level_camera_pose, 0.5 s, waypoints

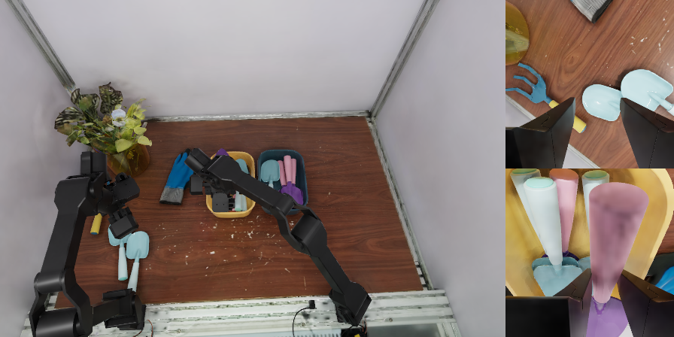R -93 868 477, -4 93 37, -100 -3 -4, 17. L -371 792 367, -5 95 29, 56 27 -78, 37. Camera 967, 1 84 53, 100 -1 0
R477717369496593537400497496017 L407698342495595529556527422037

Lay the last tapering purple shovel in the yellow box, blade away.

R477719370497593537400498496000 L407698342495595529556527422036
